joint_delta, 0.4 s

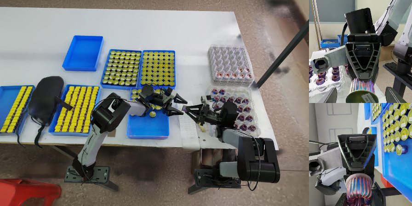R joints -2 80 20 43 -70 77, 279 -163 146, 36 93 -9, -6 -7 -100, 30. L joints -40 135 77 72 71 -15, 292 -140 146, -36 -93 8, -93 36 1, 63. Camera -136 -14 913, 51 1 -86, 3 -100 0

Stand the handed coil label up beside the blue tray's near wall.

R500500500500500500489 L500505500502500500489
